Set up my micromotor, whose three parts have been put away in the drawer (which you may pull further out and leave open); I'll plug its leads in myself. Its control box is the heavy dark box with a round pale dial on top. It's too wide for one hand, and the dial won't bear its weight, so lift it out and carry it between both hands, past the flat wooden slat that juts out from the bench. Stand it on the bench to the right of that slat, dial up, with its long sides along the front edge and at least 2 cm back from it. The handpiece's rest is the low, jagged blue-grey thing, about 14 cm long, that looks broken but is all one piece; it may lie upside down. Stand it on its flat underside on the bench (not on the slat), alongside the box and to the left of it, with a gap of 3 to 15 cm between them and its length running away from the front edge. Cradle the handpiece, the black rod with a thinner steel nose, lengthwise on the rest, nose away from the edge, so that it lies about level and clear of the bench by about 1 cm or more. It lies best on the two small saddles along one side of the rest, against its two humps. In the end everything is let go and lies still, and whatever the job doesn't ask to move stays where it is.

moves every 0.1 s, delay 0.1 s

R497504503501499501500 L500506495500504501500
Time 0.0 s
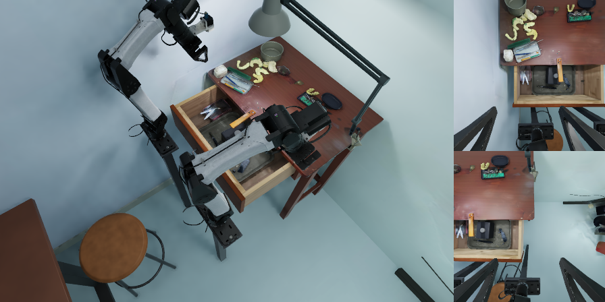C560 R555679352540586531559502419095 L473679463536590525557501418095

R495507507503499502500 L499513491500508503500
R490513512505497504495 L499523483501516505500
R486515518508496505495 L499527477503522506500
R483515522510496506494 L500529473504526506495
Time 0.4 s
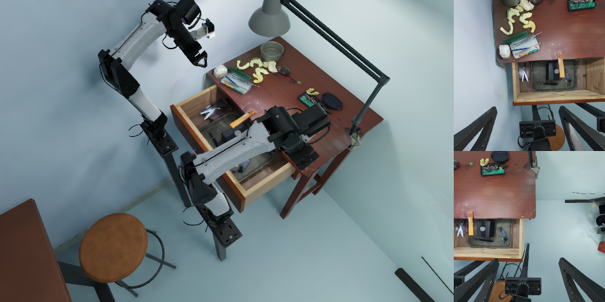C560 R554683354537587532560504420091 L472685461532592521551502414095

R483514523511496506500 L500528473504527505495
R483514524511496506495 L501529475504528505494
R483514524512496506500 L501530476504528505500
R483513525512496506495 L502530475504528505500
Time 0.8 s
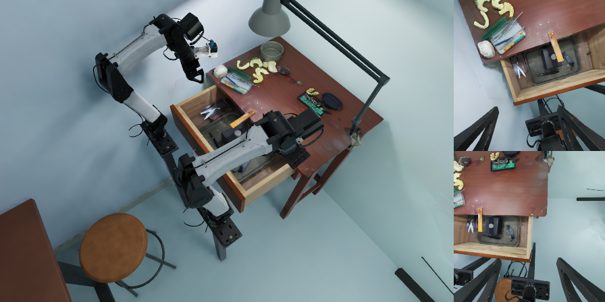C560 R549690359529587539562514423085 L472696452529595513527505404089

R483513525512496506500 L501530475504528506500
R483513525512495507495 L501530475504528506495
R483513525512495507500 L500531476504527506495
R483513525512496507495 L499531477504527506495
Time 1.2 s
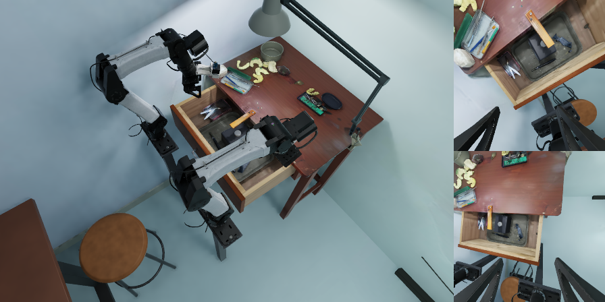C560 R545696365521586547564524427079 L472708443524597507498507400085

R483512525513496507500 L498531477504527506500
R483512525513496507495 L499531477503527506500
R483512525513496507500 L499532477503527506500
R483512525512495507495 L499532477503526506494
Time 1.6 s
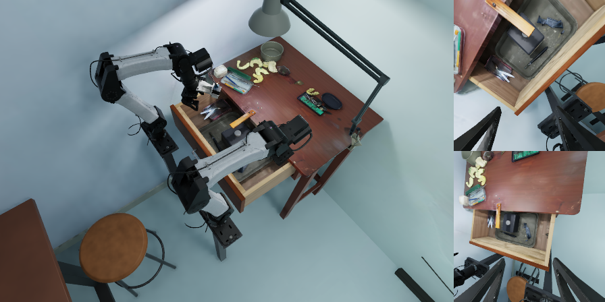C560 R540703371513583555565535432073 L472719434517599502470507405082

R483511525512495507500 L499533477503526506494
R483510525513495507495 L499533477502526507495
R483511525513496507500 L499535477502526507500
R482511525513496507495 L499535477502526507500
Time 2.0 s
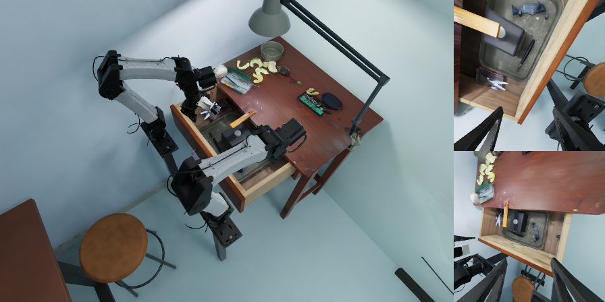C560 R536710377505579562565545438067 L472730426510600500445506417076

R483510525513496507500 L498535477502526507500
R483509525513495507495 L499536480502524507495
R484509525513495507500 L499538483502522507495
R484510525512495507495 L499541489501515504500
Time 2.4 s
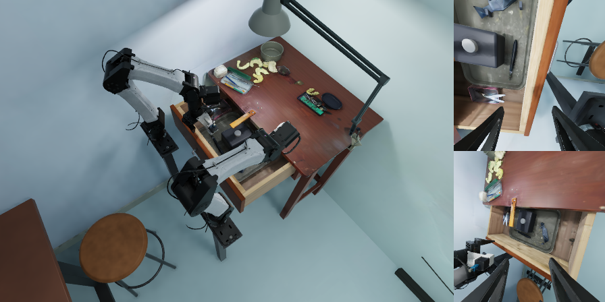C560 R531715382498574567564553444062 L472740419503600500427502432074

R485511524512495507500 L500543493501508501500
R488507520510496506500 L502533496500504499500
R488507519510497506500 L505533498500502498500
R488506519509496506500 L507532499500502497500
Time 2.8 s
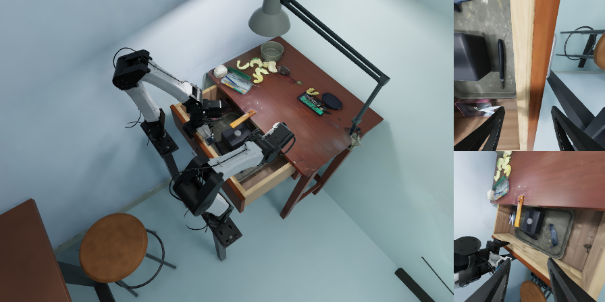C560 R527721388491567573562561452058 L470755416497600501419498441072

R488507517508496507500 L503532499
R488508517508496507494 L502520499500501499494
R488508517509496507494 L504508499500501498494
R487507516508496506500 L503502499500501498488
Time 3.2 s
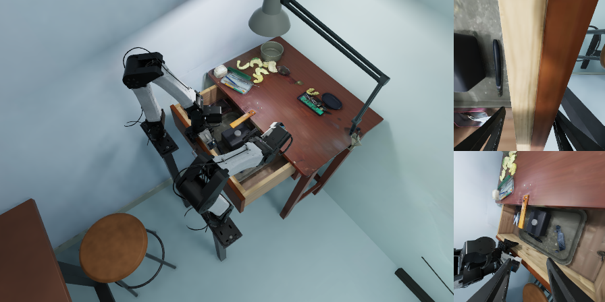C560 R524725392486563577561567457053 L471763416499600501419500441068

R490503513507497505500 L499501498500501501488
R491500511507497504500 L496501498500501502488
R492501510506497504500 L497501499500501501488
R491504509505497505500 L498501500500500501488
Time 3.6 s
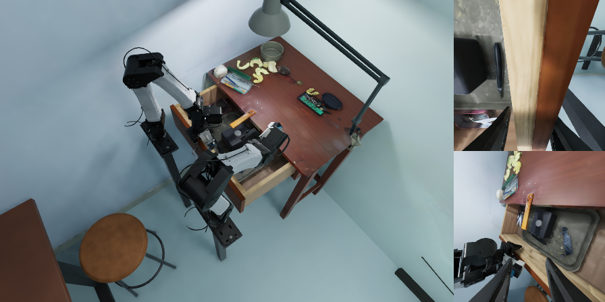C560 R523727396483558580559570461052 L471763415499600500419499442052

R490504509504497505500 L500500501500500500488
R490504509505497505500 L502500502501500499489
R490503509505497504500 L503500502501500499493
R491502507504497504500 L503500502501500499494
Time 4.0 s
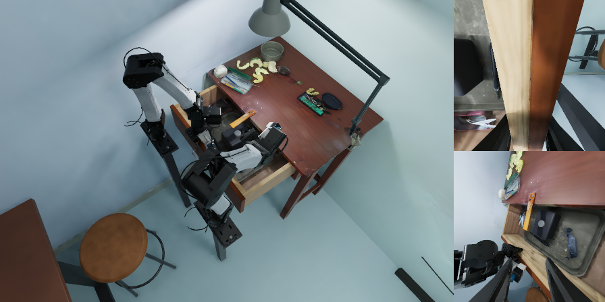C560 R521729398481556581558573463052 L470764414497600499419497442042

R493500505503497503500 L503500502501500499494
R494498503503498503500 L503500502501500499504
R494498502502498503500 L503500502
R494499501502498503500 L503500502
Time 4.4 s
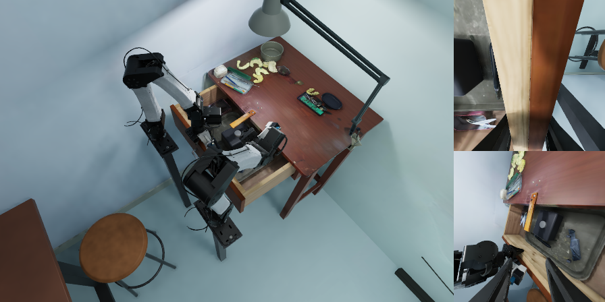C560 R521730399480554582557574465052 L470764414497600499419497442042

R494499501501498503500 L503500502
R494500501501498502500 L503500502
R496500500 L503500502
R498501500 L503500502
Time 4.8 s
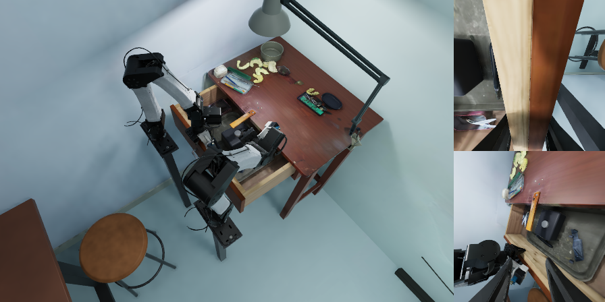C560 R520729399478553582557575467052 L470764414497600499419497442042

L503500502
L503500502
L503500502
L503500502
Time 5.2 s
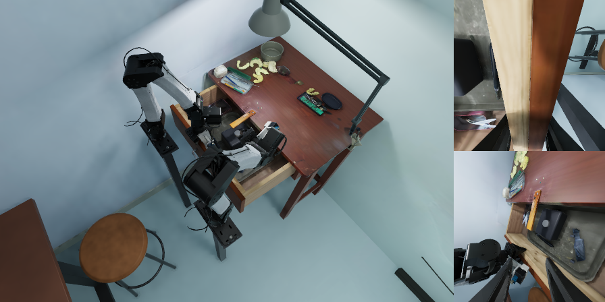C560 R519729399477552582556576467052 L470764414497600499419497442042

L503500502
L500500500
L497500498
L491500494
L485500491
L485500491
L482500488
L479499487498498503500
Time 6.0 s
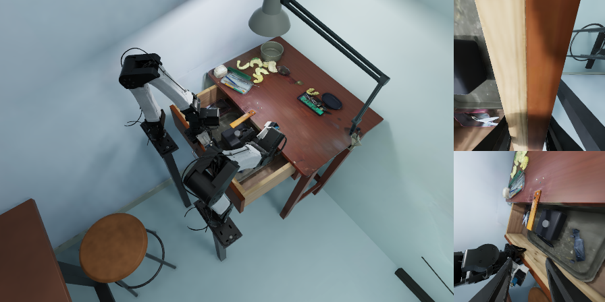C560 R519729399477552582556576467052 L470764414502600503418503444042

L477499485497498503500
L480499487497498503500
L481499488497498504500
L482499489497498504500
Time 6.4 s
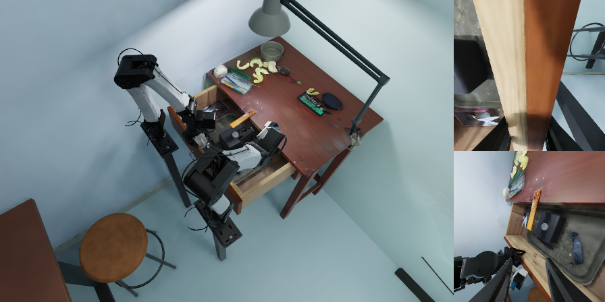C560 R519729399477552582556576467052 L467764412502600504417504444042

L481499488496498504500
L480499487496498503500
L480499488496498503500
L482499489496498504500
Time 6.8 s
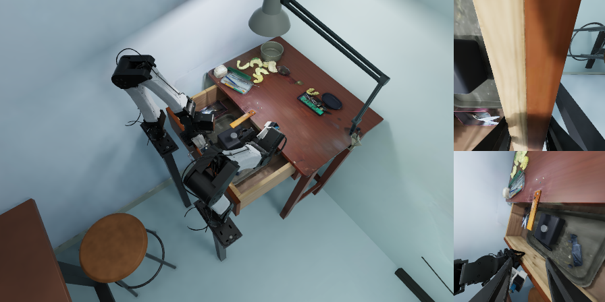C560 R519729399477552582556576467052 L465764410502600504417504444042

L485499492496498504500
L487499493496498504500
L487499493496498504500
L487499493496498504500
L487499493496498504500
L488499493497498504500
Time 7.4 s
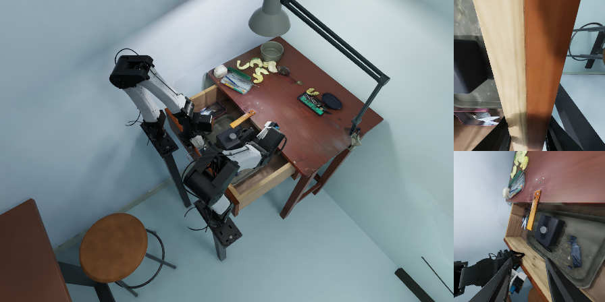C560 R519729399477552582556576467052 L464764410503600504417504444042

L489499494497498504500
L490499495497498504500
L492499496497498504500
L492499496497498504500
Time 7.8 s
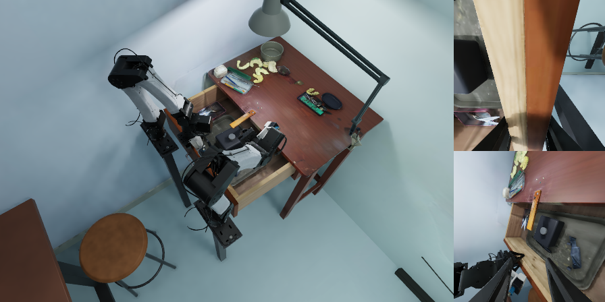C560 R519729399477552582556576467052 L463764409503600504417504444042

L492499496497498504500
L492499496497498504500
L493499497497498503500
L494499497498498503500
L495500498499499502500
L497500499
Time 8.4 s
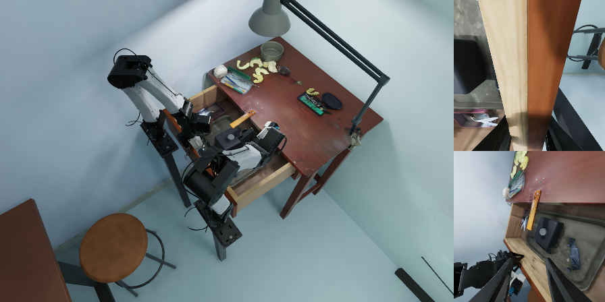C560 R519729399477552582556576467052 L462764408501600502418502443041

L497500500
L497500500
L497500500
L497500500
L497500500
L497500500
L497500500
L497500500
L497500500
L497500500499499502517
L497500500499499502517
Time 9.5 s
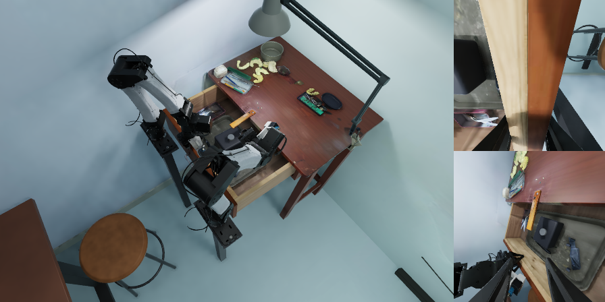C560 R519729399477552582556576467052 L462763408501600502418502442044

L498501501500501501512
L502502504503504499500
L502503504503504499500
L502503504503504499500
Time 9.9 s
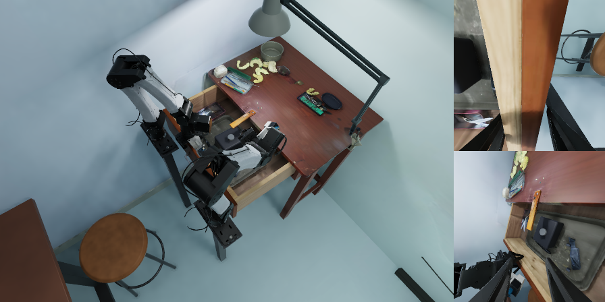C560 R519729399477552582556576467052 L461763407499600499420498440058

L503489505503499499500
L503476505503494499500
L505462507502488499500
L508455508502484499500
L509458509502482499500
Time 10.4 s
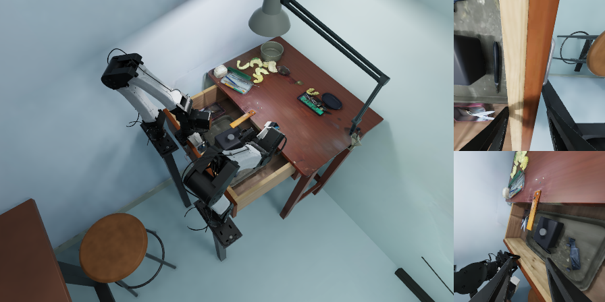C560 R519729399477552582556576467052 L461756407498600499423498436058

L513469512496482496500
L516478514491481493500
L522485517487481491500
L531486517485484488500
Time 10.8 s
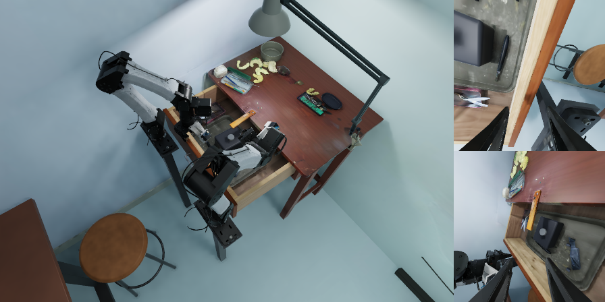C560 R519729399477552582556576467052 L461747411497600492440491421058

L537486517485486485500
L539488518485487484500
L540488519485488483500
L542488521486488483500
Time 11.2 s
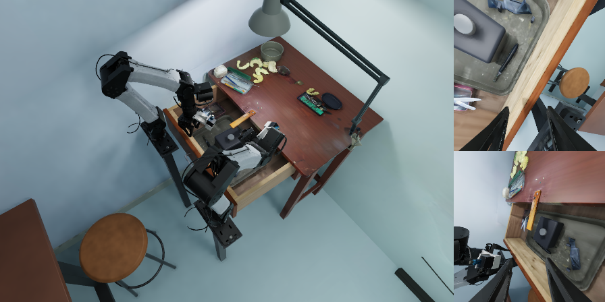C560 R519729399477552582556576467052 L464744416503597475456479412058

L543488523487487482500
L543487524487487481500
L542487525488486482495
L541487527488486482495
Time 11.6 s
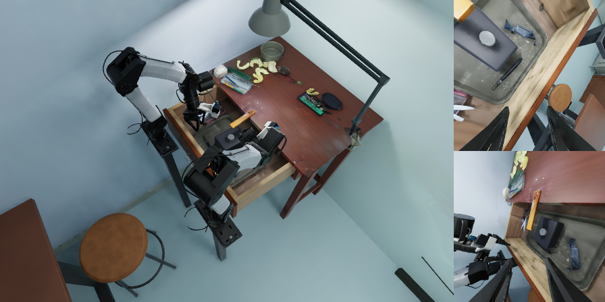C560 R519729399477552582556576467052 L471742421518588457474462411058

L540487527488485482500
L539488528488484483500
L538488528489484484500
L538488530489483484500
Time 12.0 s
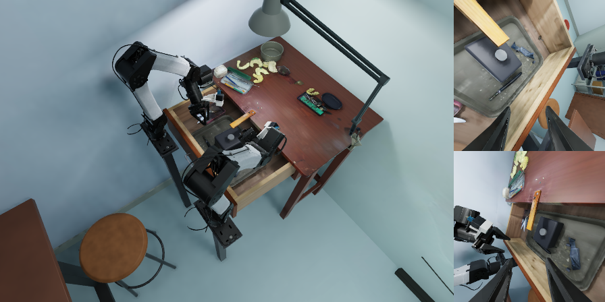C560 R519729399477552582556576467052 L478739426535577446486447416054

R493505510 L537489530489482485500
R487510520 L535491529488482485500
R481518528 L531494526490483486500
R483522532 L527496524492485487500
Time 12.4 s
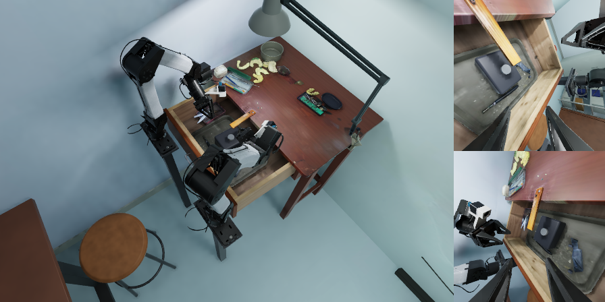C560 R516732402475553581557575468052 L485738431551563441497433425054

R487523534501504500500 L524498522494486488500
R496512526503504500500 L518501517497490490500
R501516520504504499500 L516516515500494492500
R504523514505504499500 L517530515503497494500
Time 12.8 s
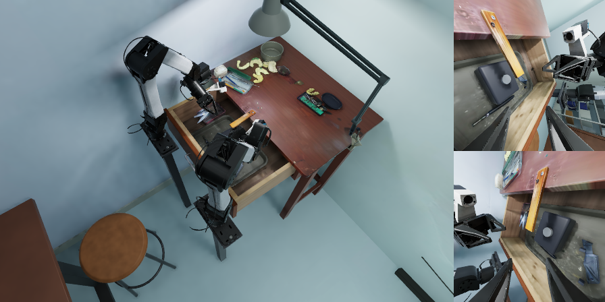C560 R509741409474555579557575467052 L489738434562553442502425433054

R503533512503503499500 L517540516505498494500
R500525510503502499500 L515532515507499494500
R502515512505502498500 L514526514509499493500
R503509512506502497500 L514522514510499492500
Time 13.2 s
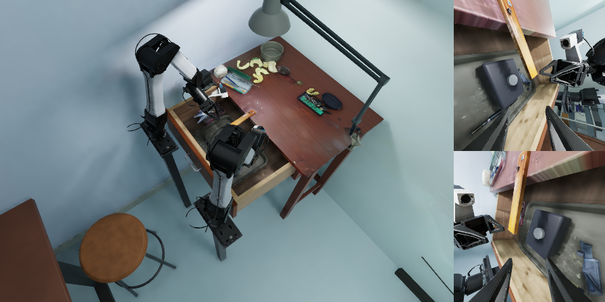C560 R509753410475557578555575464052 L490748435562551441505422437054

R502512510505501498500 L511524511509500493500
R501513507503501499500 L510522509508500494500
R501510507503501499500 L511518509508500494500
R501506507503501499500 L511514509509501494500
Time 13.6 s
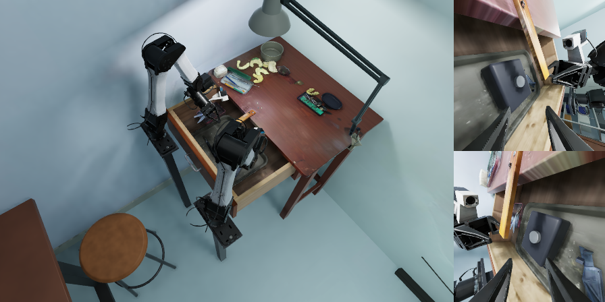C560 R510758412476555580556575466052 L491755436564551443504423436054

R500505506503501500500 L510513509508501494500
R499506505 L509513508508501494500
R499507504 L508513508507501495500
R498507503 L508512507507500495500
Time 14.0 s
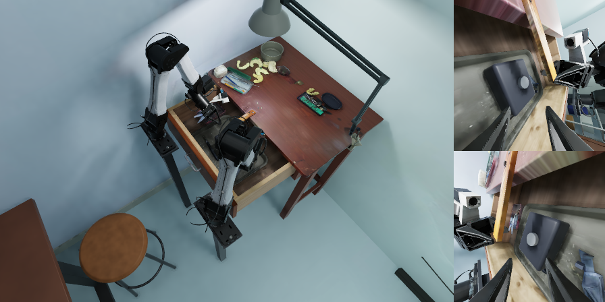C560 R510761412477554581557575467052 L492758436564551443503424435054

R499504503 L508510507507500495500
R499502503 L508507507507501495500
R499500503 L508504507507501495500
R499500503 L508503507507501495500
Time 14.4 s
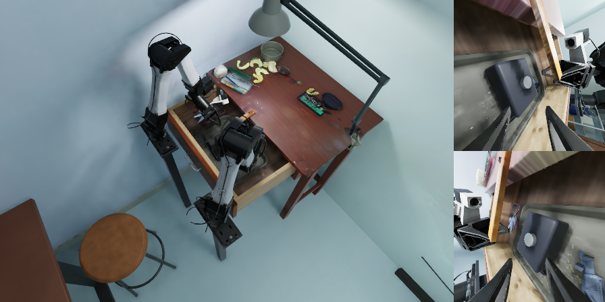C560 R510762413477553582557575467052 L492760436564551443504424435054

R498500502 L508503508507501495500
R498500502 L508503508507501495500
R498500502 L507503507506501496500
R500500501 L506502506505501497500
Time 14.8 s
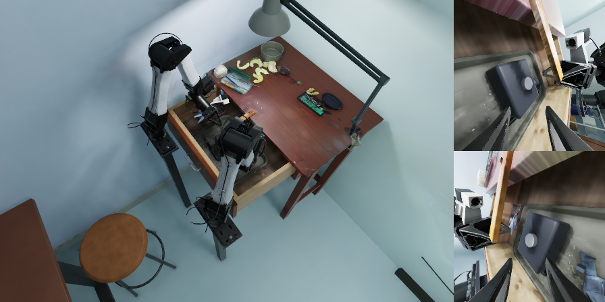C560 R510762413477553582557576467052 L492761437565551444503425434054

L504501505504500497500
L503500504503500498500
L501500503
hold
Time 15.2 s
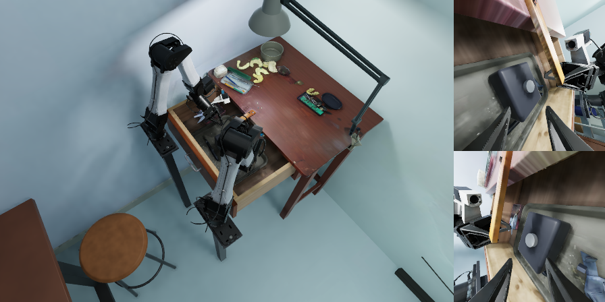C560 R510762413477553582556576467052 L494761438566551445500427431054

hold
hold
R500504501 L500506500
R499509502 L501511499
R497515503 L502518498500500501495
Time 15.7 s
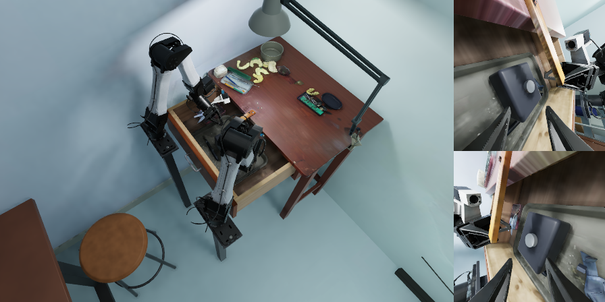C560 R510763413477553582556576467052 L494761438566551445500427431054

R496516505 L503521497501500501495
R498510507 L503518497
R500506508503499498500 L503516498
R501502510504500498500 L502514498
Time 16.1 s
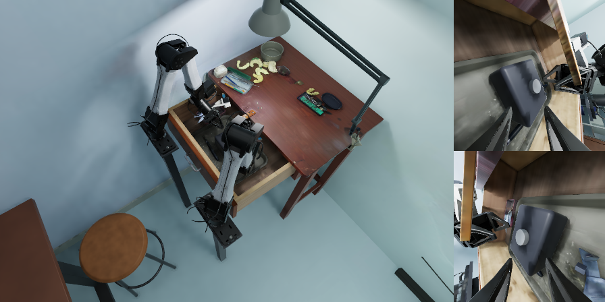C560 R508769412476555580555576465052 L494767437566551445499427431050

R500503509503500498500 L502514498
R499503507 L501513497
R500503506 L501512498
R500503507 L500511497
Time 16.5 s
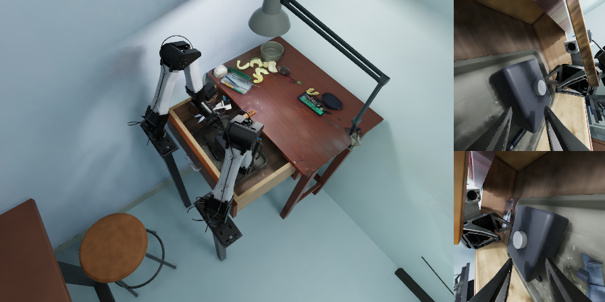C560 R508772414477554581556576466052 L496770436566551445498428431050

R500505506 L500511497
R499504506 L500510497
R500501505 L499508498
R500498505 L499506498
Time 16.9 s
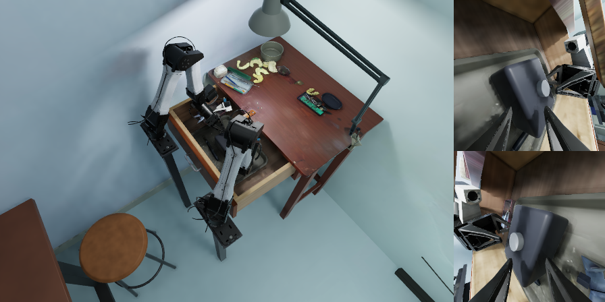C560 R507774414477554581556575466052 L496773436566551445498428431050

R500497504 L498504499
R500498504 L498504498
R500498503 L497504498499498503500
R500498503 L497504498499498503500
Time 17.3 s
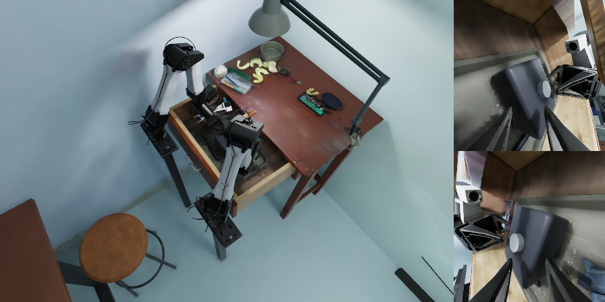C560 R507774415477553581556575466052 L496773436567551446498428430050

R500499502 L497504498
L499503499
hold
hold
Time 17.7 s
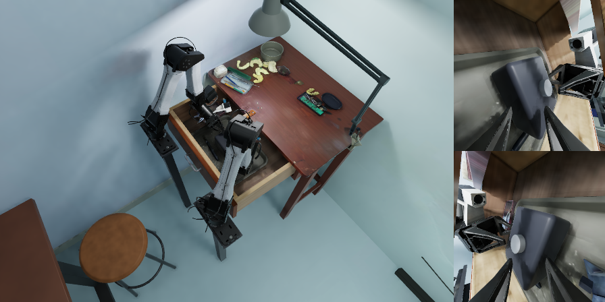C560 R507773415477553582557576467052 L496774435566552446501428431050

hold
hold
R493493509504497500500 L502496490497502498500
R487486517507494501500 L504493481494504497500
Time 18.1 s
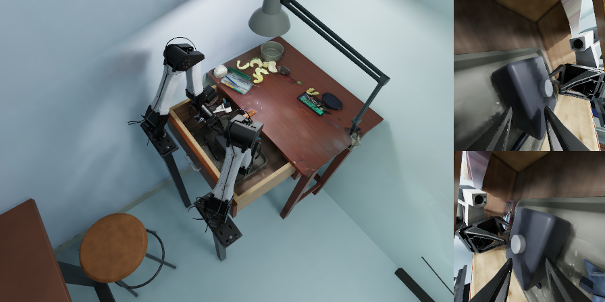C560 R507773416477553582557576467052 L496774435566552446501428431050

R483475523513491500500 L504487476491505495500
R480464527518487500500 L504481475487506493500
R479446531523485498500 L506469473486508490500
R477429536528484497500 L508457472485509486500
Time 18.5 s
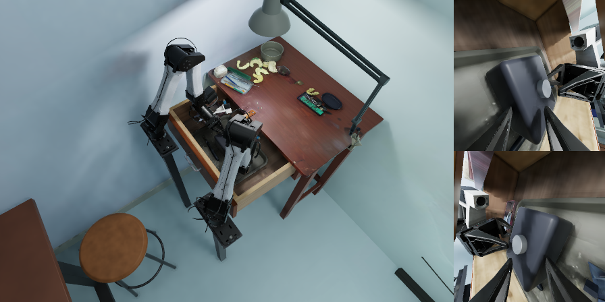C560 R507773417477552582557576468052 L496774434566552446501427431050

R477430535527484497500 L508457472485509486500
R478431535527484497500 L507458472485509486500
R478433534528484496500 L508460472485509486500
R478435534528484496500 L508461471485509486500
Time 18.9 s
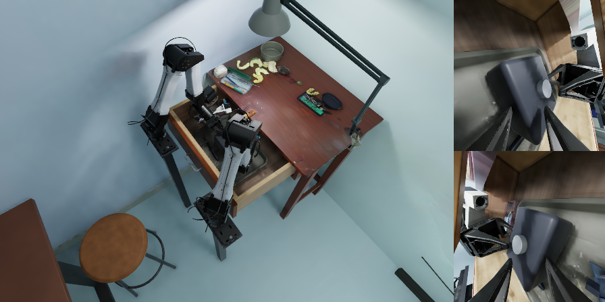C560 R507772417477553582556576467052 L496773434566553447502428431050

R478435534528484496500 L508461471485509486500
R479434534528484496500 L508461472485509485500
R479434534528484496500 L509461472485510485500
R479434534528484496500 L509461472485510484500
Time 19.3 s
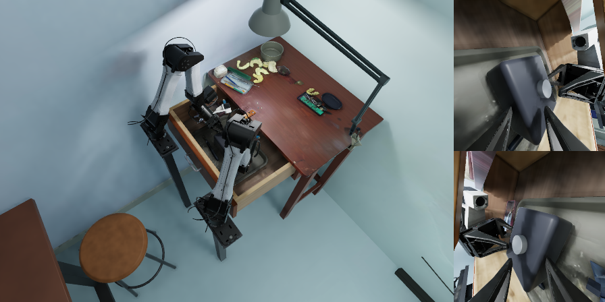C560 R506772417477553582556576467052 L495773434566553447503428431050

R479434534528484496500 L509461472485510484500
R480434534529484496500 L510461472485510484500
R480434534529484496500 L510461472485510484500
R479434534528484496500 L510461472485510484500
R480434534528484496500 L510461472485510484500
R500500500500500500500 L500500500500500500500
hold
R499498502 L501498499
R499497502 L501498498
R499497502 L500498498
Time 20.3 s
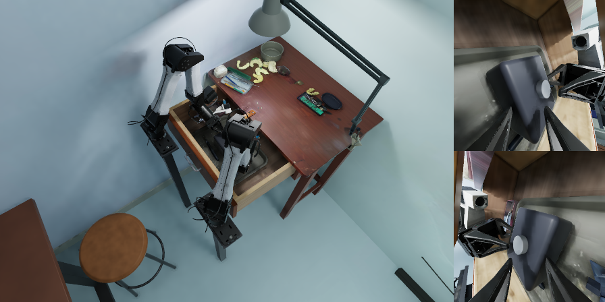C560 R506772417477553581556576466052 L495774434565554447504428431050

R501497500503498504500 L499497501499501498504
R503497498504497508500 L498497504499501497500
R502497498504497508500 L498497504499501497500
R502499497504496510500 L499497505499502496495
R502500496505495512500 L500497507499502495495
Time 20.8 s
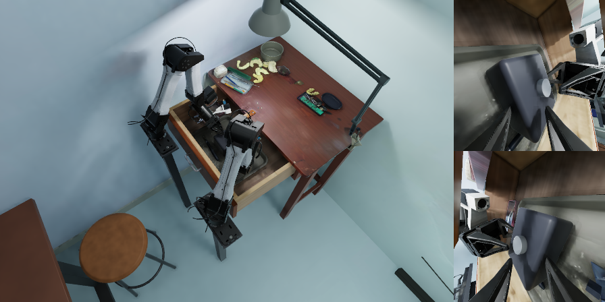C560 R507773417473550582553579469052 L495774433565554446503428431052

R502500496504496510500 L501497506499502495500
R500499497503497507500 L500496504499501496500
R497495498502497504500 L500495501498501496500
R498495499502498503500 L500494501498501496500
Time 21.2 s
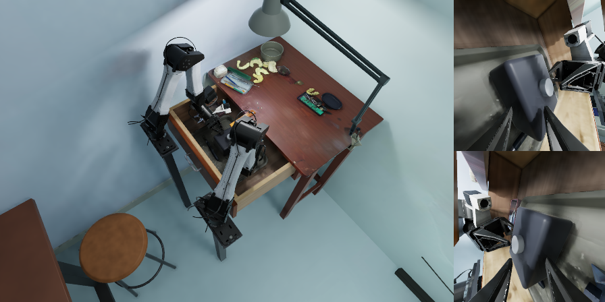C560 R507773416468546583547584472052 L495775435565554446501428431049

R499497498 L501494502499500496500
R500498498 L501495502499500497500
R501499498 L502495502
R501499498 L502496502
